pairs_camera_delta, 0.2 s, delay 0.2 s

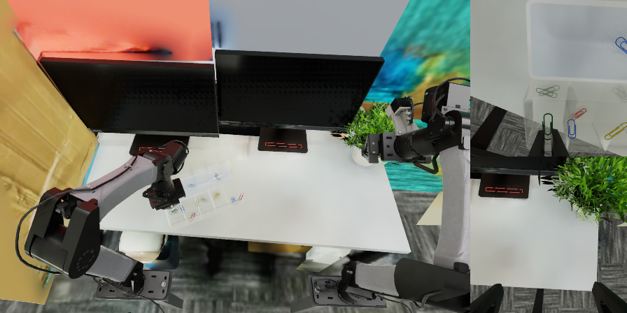R 379 -12 640, 0 11 99, 100 2 -1, 92. L -207 156 811, -3 58 81, 91 -32 26, 9. Camera 838, 1 -57 -82

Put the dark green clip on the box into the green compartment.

R: position x=+0 y=+0 z=+0 | L: position x=+1 y=-3 z=+0 rotation rx=+0.3 ry=+0.4 rz=-0.2 grip=-4
